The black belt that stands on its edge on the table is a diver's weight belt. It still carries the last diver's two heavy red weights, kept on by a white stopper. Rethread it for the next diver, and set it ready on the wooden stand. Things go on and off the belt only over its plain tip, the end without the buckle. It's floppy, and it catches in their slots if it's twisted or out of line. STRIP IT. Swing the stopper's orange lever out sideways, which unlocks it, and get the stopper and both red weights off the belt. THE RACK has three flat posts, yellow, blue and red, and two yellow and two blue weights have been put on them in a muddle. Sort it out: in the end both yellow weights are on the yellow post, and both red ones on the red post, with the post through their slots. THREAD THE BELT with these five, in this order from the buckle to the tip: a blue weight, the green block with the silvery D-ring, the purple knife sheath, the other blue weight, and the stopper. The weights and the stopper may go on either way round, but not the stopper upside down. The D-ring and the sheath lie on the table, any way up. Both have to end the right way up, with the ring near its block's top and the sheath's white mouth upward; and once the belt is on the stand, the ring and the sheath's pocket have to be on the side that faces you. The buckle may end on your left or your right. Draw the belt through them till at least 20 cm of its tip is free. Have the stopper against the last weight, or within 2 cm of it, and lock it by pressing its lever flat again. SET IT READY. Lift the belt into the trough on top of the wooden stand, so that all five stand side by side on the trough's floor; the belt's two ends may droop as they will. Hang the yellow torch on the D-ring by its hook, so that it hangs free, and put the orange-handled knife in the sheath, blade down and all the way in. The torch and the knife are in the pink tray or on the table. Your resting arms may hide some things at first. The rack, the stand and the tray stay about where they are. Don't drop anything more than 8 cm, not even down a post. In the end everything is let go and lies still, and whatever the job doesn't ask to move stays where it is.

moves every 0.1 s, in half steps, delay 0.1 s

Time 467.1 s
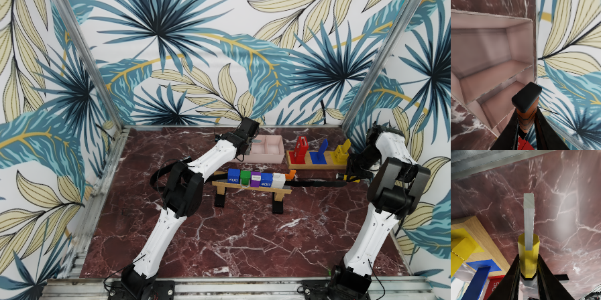C552 R626703375487599499483497402022 L523693418516567572509426567020

R501464502507500497490 L497470493505496498490
R502466504507500497490 L500462496507496495490
R502466505507500497490 L500464496505496496490
R502472505507500497490 L502464499507498495490
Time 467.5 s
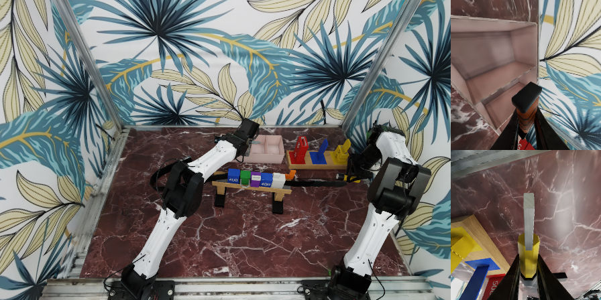C552 R626700375487599500483498402022 L522692417515567572508426567020

R502484504 L501474502
L501488502
R500506500
R500508500 L501510502
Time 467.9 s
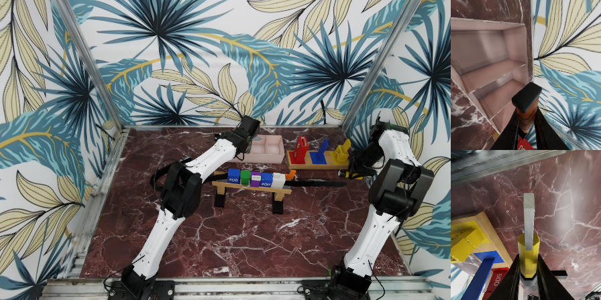C552 R626697375488599503483500401022 L522688417515565574507424565020

R500508500 L501510502
R500508500 L500510500
R500508500 L500510500
R500508500 L500510500
R500508500 L500508500
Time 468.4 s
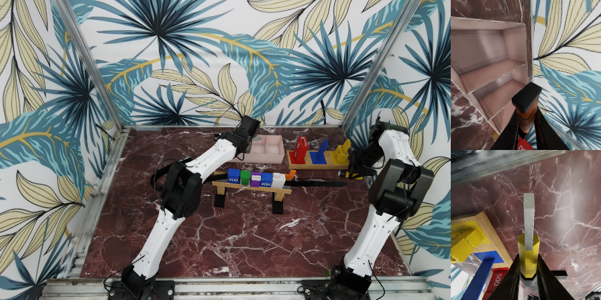C552 R626697375488599503483500402022 L522688417515565574507424565020

R500508500 L500508500
R500506500 L500508500
R500506500 L500508500
R487480506503494492490 L501490488505506507490
R476454510508488483490 L502474479512512512490
R459414516517482473490 L504446463522520521490
R452376515524478465490 L511400460534528522490
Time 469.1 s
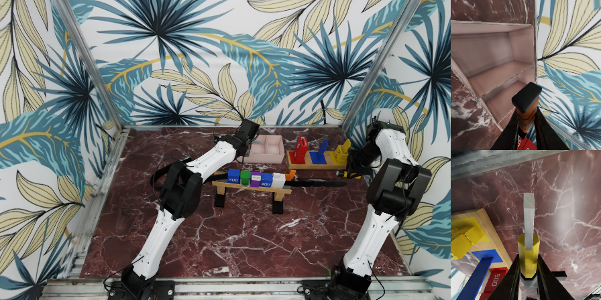C552 R622695377493600503489502401022 L521693413514567573514426566020

R449358507531478460490 L514364463544532520490
R446362497530478458490 L514354468548532520490
R442388488525478456490 L510368467547532523490
R438412484518478457490 L509386466544530526490
